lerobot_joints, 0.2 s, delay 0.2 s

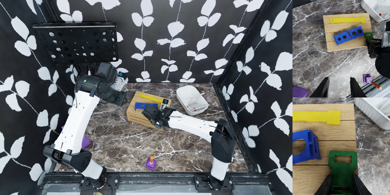R joints 53 106 85 -51 38 65, 323 -37 134, 62 -18 -76, -30 -95 -2, 36. L joints -18 88 113 -86 10 3, 302 179 328, 39 -32 -87, -42 -90 14, 34. Camera -120 63 871, 63 0 -78, 1 -100 1
{"right_j1.pos": 53.4, "right_j2.pos": 106.2, "right_j3.pos": 85.1, "right_j4.pos": -50.6, "right_j5.pos": 38.2, "right_j6.pos": 65.2, "right_grip.pos": 39, "left_j1.pos": -18.0, "left_j2.pos": 88.1, "left_j3.pos": 113.1, "left_j4.pos": -86.1, "left_j5.pos": 10.4, "left_j6.pos": 3.5, "left_grip.pos": 37}

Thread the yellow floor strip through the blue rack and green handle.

{"right_j1.pos": 53.0, "right_j2.pos": 105.7, "right_j3.pos": 92.2, "right_j4.pos": -60.0, "right_j5.pos": 37.3, "right_j6.pos": 64.4, "right_grip.pos": 26, "left_j1.pos": -18.0, "left_j2.pos": 88.1, "left_j3.pos": 113.1, "left_j4.pos": -86.1, "left_j5.pos": 10.4, "left_j6.pos": 3.5, "left_grip.pos": 36}
